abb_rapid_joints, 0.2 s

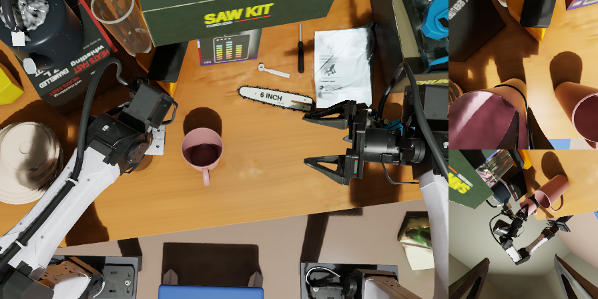R joints -2 82 74 -66 -70 55, 277 -151 286, 13 93 -33, -64 -18 -75, 91. L joints -29 92 76 -60 -14 -26, 315 177 148, 33 11 -94, 1 -99 -11, 10. Camera 109 -3 954, 22 1 -98, 3 -100 0
T_ROB_R: MoveAbsJ [-2.4,82.0,74.1,-66.3,-69.6,54.8], vmax, fine, tool0;
T_ROB_R: g_MoveTo 91.0;
T_ROB_L: MoveAbsJ [-28.8,91.9,75.7,-60.4,-14.1,-26.1], vmax, fine, tool0;
T_ROB_L: g_MoveTo 9.7;

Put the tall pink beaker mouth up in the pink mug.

T_ROB_R: g_MoveTo 91.8;
T_ROB_L: MoveAbsJ [-28.2,92.8,80.1,-63.3,-12.9,-26.5], vmax, fine, tool0;
T_ROB_L: g_MoveTo 0.0;
